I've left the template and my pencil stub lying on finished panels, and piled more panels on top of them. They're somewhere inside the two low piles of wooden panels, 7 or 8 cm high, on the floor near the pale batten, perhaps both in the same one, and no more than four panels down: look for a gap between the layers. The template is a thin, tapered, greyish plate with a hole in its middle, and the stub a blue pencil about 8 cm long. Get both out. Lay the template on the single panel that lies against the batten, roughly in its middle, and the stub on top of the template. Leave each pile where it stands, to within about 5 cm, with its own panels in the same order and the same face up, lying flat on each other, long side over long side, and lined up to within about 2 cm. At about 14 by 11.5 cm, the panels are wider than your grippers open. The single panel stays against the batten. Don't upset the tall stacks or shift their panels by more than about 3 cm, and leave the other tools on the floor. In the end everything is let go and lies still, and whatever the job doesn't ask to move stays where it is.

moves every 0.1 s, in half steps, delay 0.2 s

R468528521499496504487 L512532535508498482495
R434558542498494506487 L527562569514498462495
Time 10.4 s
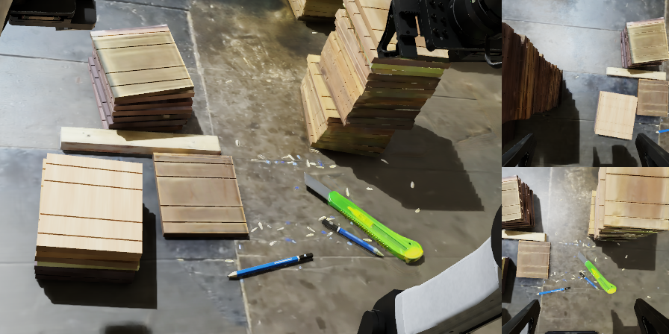C546 R584607412490589544596498527095 L475608385489589545596499527095

R409582562498490508479 L539588598521496448491
R400588578499492510486 L543582616527494439494
R402580587503496511479 L549574631535494435491
R399576590506498514486 L550570635537494434494
R397574589508498515479 L551566633540494433491
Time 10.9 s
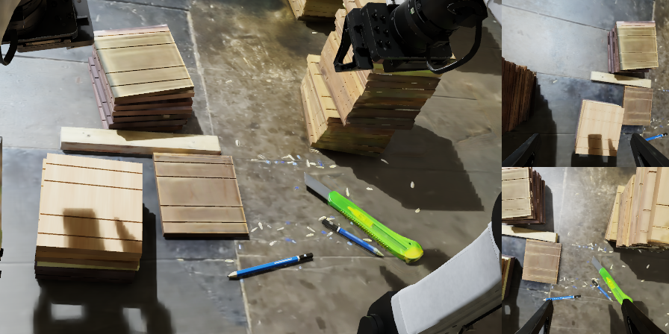C546 R571621418484592536594503534066 L480624396507588548593477529084

R395576587508496515486 L547558632540494433494
R393576586506496514479 L541550624540494431492
R392578584505494516486 L536542618542494432494
R392576584505494518479 L531536602542494432491
R393570586505492518486 L528528592542494432494
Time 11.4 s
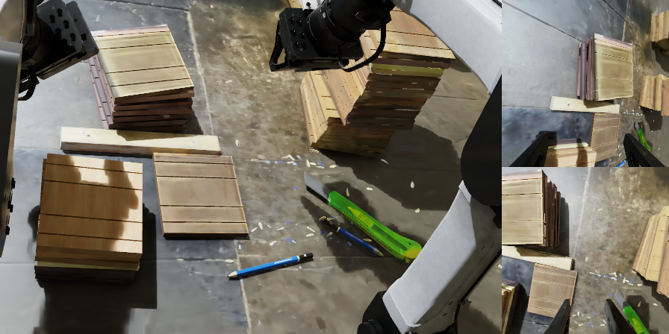C546 R553639432479592533592507539032 L488645416535572560574440530071

R399556594507492519479 L522522584544496432492
R404548598508490521486 L519516579544496434494
R422538581509492518500 L516506570538498453500
R438534558508496513500 L514494561532500470500
R450528541505496510500 L512482554528502486500
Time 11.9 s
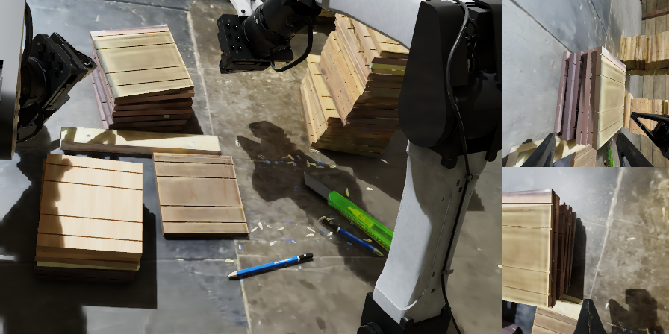C546 R537657447472591529589514543000 L492662430553546572542413525059

R453524538506498508500 L512486550521504492500
R461512530506498508500 L510484537516504495500
R471504520504498508500 L510484522511504497500
R477496512504498508500 L510484509509504497500
R479492512504500508500 L508486509507504498500
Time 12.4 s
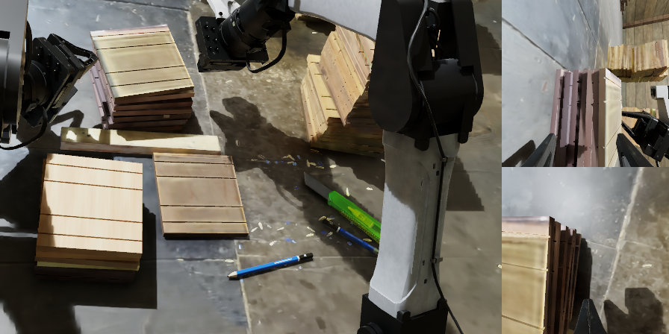C546 R531664453470590530589515544000 L492665438555534576534408517058

R480494511505500506500 L508488507507504498500
R481496509503498505500 L508490507505504497500
R483496507 L506492506504504499500
R488498505 L505494504
R496502501
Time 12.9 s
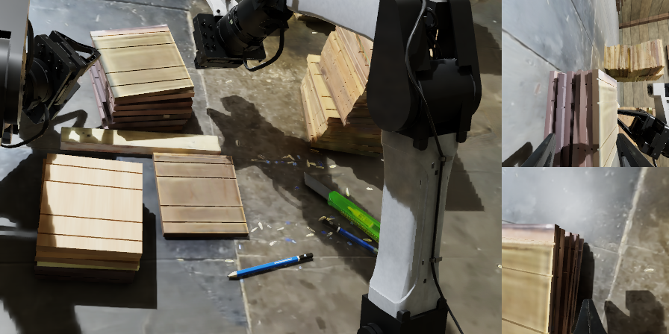C546 R529664454468589531588516544000 L493664439556532577533407514058

hold
hold
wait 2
R489502495 L505504504500500500494
R478500491 L513508506500500500495
R468500488 L517508507500500500493
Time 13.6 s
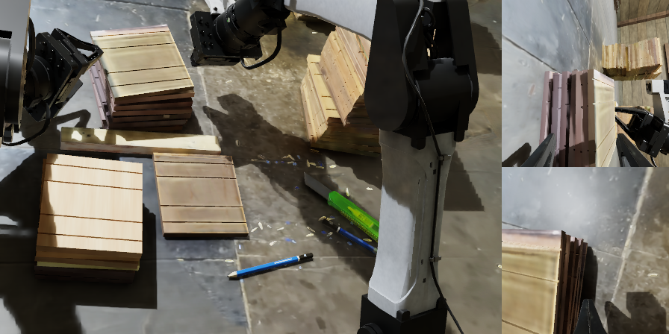C546 R528664454467589531588517545000 L494663439557531576533407513057

R468498490 L514508509
R473498492 L506502508
R475498494 L499500510
R475498492 L495500509500494500500
R473498492 L493500508500494500500
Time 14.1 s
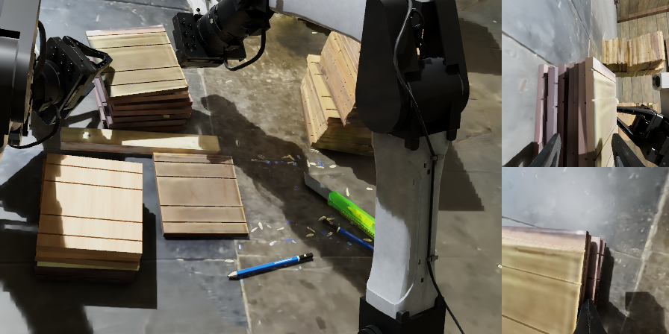C546 R522664451466589530587518546000 L498664439559531575533407512049

R473498492 L492502506499494502500
R475496494 L492502506499494502500
R484498497 L491498503501494498489
R494498500 L489494503502494494489
R509494505 L489482501504496487492
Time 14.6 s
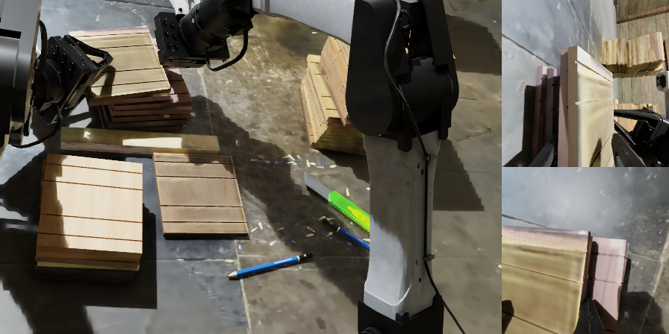C546 R516664449466589531587518546000 L498664440558530575533406512047

R518488508 L492468498508498482500
R528482511 L495456496511500478500
R534478511 L496452492512502476500
R538468512502502494500 L497464491510504482484
R542456513504504489500 L497478489505504489484
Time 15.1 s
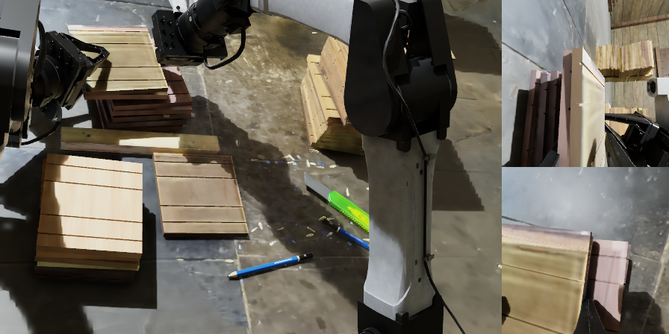C546 R516663450466589531587518545000 L497661441558525578526404511037

R541446511505506485500 L499490489504502493480
R543442509504506480500 L499500489501502496487
R544452505502506480500 L499500489501502498490
R546462502500506481500 L499500489500502500490
R541480496500506481514 L500482492498502506485
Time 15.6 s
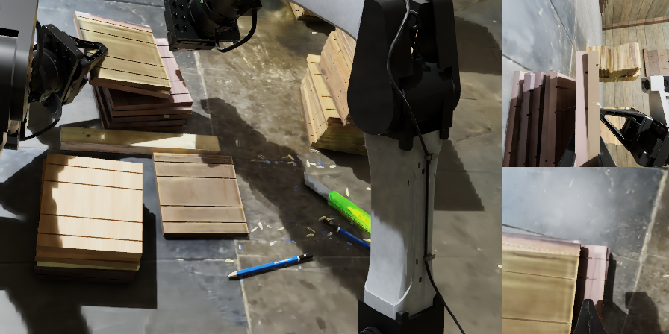C546 R519656453470589533589514543000 L497658441560519578520402508016

R537490495497504482507 L502464492496502513485
R531490495500506481507 L505436491491500522485
R524484497500506481500 L503408490489498530490
R519490493500506481509 L500394475489492534490
R510498487497506482507 L493390456491486537490
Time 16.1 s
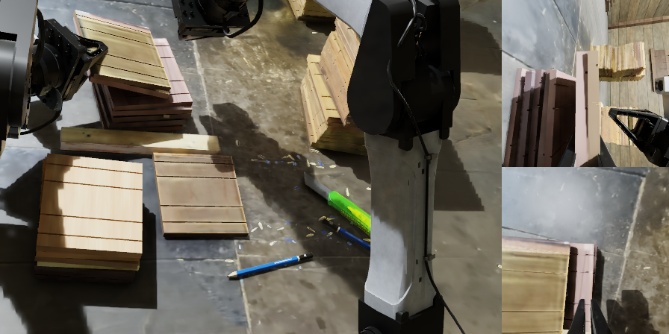C546 R522651453476591535591508541008 L497655440559526577525404513016

R502508473497504484510 L480414423484476537490
R494510471498504487507 L468434400480468536490
R492510470499504489510 L462450381477460535490
R493512469499506491507 L456464371473456533490
R495514469497506491510 L455468371473454533490
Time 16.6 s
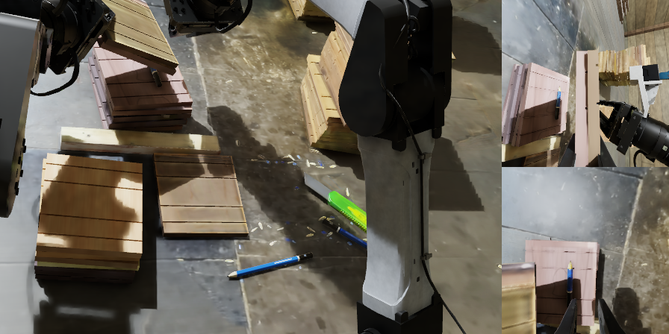C546 R520650451481592536591503540024 L497635431544541580541412523016

R494510471498506493507 L449472373473454533490
R493508477500506494506 L452484391475458528490
R493512477500506494500 L453492410478464523490
R493516481500506494500 L461498444485472514490
R492520485502504494500 L470492468493480510490
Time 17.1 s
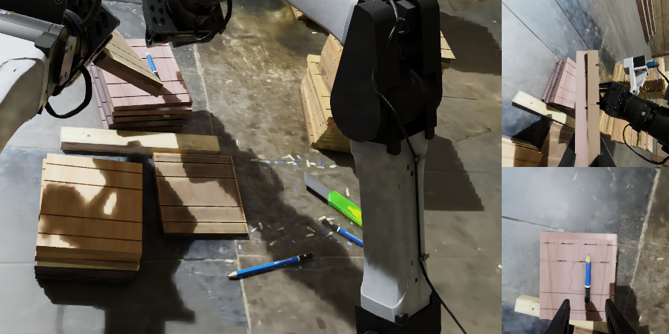C546 R514652446482592534592503540037 L493626409517557580549424543016

R500518492502504494500 L479480485501488504490
R509516497502504494500 L485472493508492502490
R515512500500506494500 L488466498510494501490
R516510501500504492500 L489464501512494502490
R516510501500504492500 L492466500510496501490
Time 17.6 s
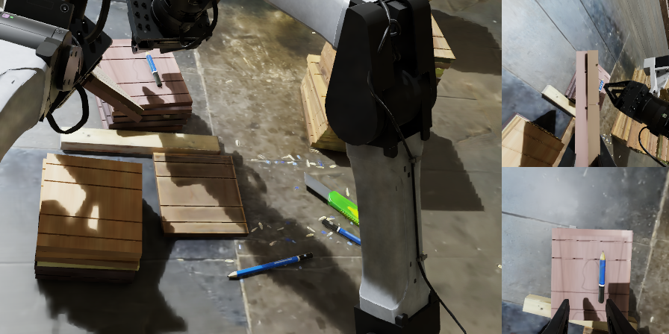C546 R510653443482592534592503540037 L490630404508565576549432554016

R516510501500504492500 L496474501508498500490
R515510498500504494500 L497488501
R511510497
R509508497
R504500499
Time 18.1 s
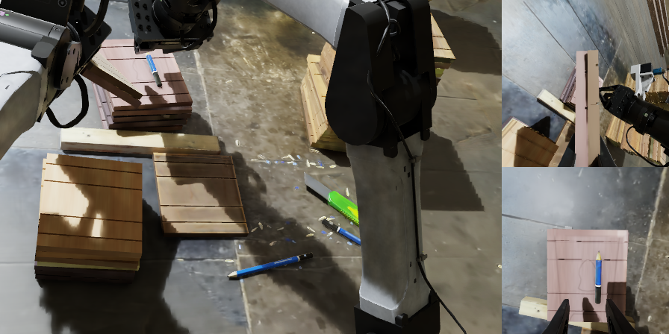C546 R512654444484592535592501538037 L489625404506561579549429551016

hold
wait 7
R503516511496500499500
R507534523490500497500
R506546529489500496500
R507548531489500496500
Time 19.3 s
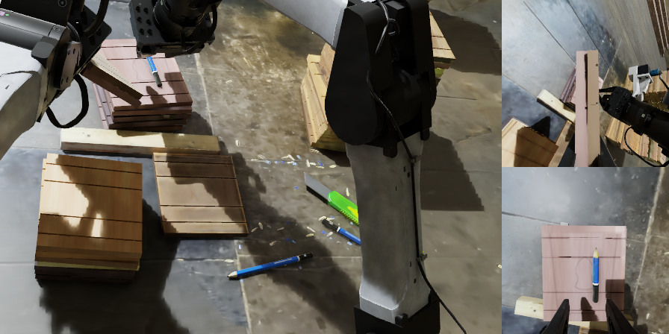C546 R513656444486593534593500538037 L489625404506561579549429551016

R503536518494498500500
R495524509
R490520505501494504500
R490528505501494504500
R490522505501494504482
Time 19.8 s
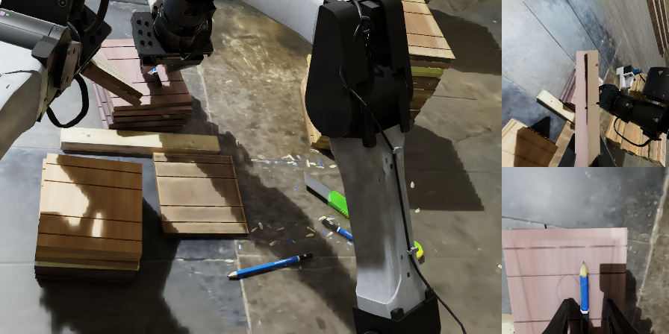C546 R515665447490595529594499535037 L489625404506561579549429551016

R491522503501494503482
R497522503500496500490
R498522499
R498522499
R499522497
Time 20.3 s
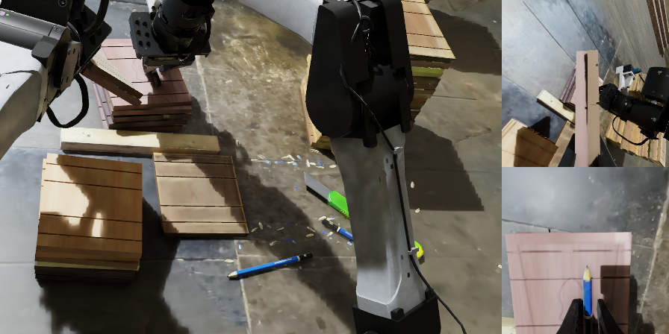C546 R514665448488595530593500536020 L489625404506561579549429551016

R499522497498496499481
R499522497498496499481
R501522496496498499493
R502522494494498498494
R502522494494498498494
R502520494
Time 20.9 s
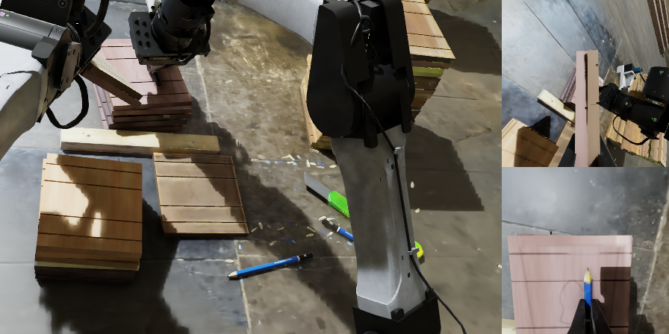C546 R514665449488594531593500537007 L489626404506561579549429551016

R504498493
R507472490
R523458480
R537446468
R559448453 L511508526504508495490
R575448440 L521518553507516490490
R580448439 L531526575511524485490
R549448465505500504494 L524514558510520487490
R542448471508498507494 L527500561516522484490
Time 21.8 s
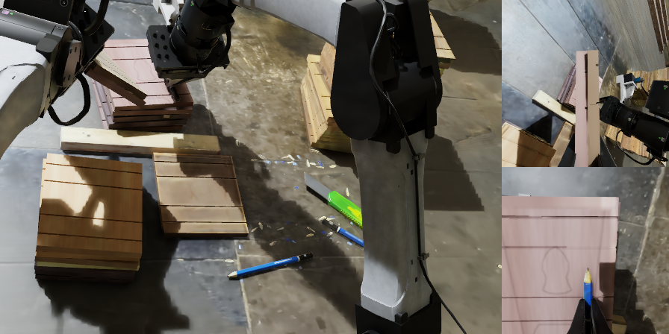C546 R523665441490596526593499537007 L490629408510561579549428549016

R544450472512498508494 L532490566520524483490
R562450456510498507494 L536496580522528482490
R552450468509500505494 L530492566519522485490
R546450473510498507494 L531482568522524484490
R544448474514498509494 L533470575526526483490
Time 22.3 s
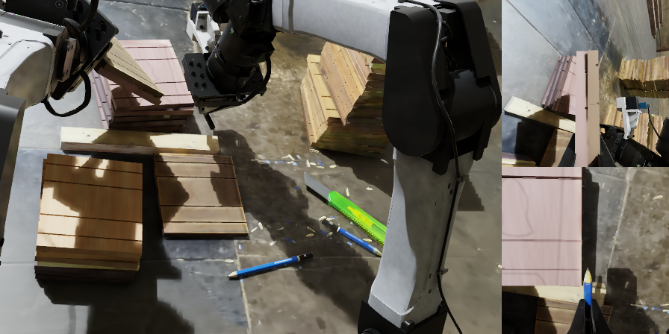C546 R535665431492597524593499537007 L495637419526558577548423542016

R556448463514498509494 L535474589527528481490
R540442479516498509494 L530472572524522484490
R539446483518498510494 L528472563524522484490
R542454480516498509494 L527470561524522482490
R555462465514498509494 L527476569525522481490
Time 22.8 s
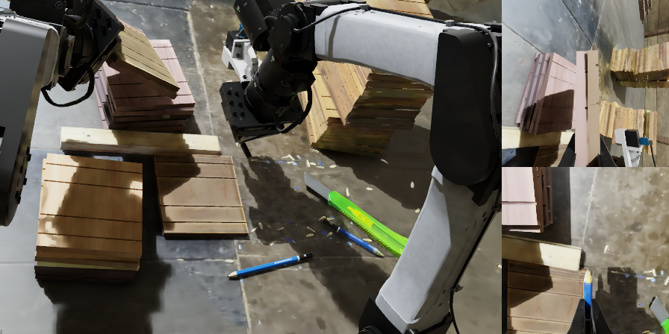C546 R547665422493597523593498537007 L500643431540551576545417532016

R556474469514498509494 L521492561523520480490
R548488473516496509494 L520500550522518477490
R526488491516496509494 L514486536519514481490
R510504503514496509494 L507486525519510481490
R497508518518496510494 L503486516518506483490
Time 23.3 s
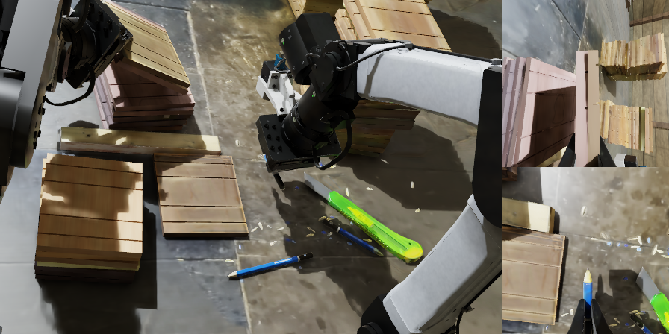C546 R560668411492597522593499536007 L504649440552541575540411521016

R494510519517498507494 L500490513516504484490
R493510521517498507494 L499512504509504484490
R490506526517498507494 L497520501507504485490
R490506524515498507494 L498520499507502485490
R490498524513500506494 L497510501506502487490
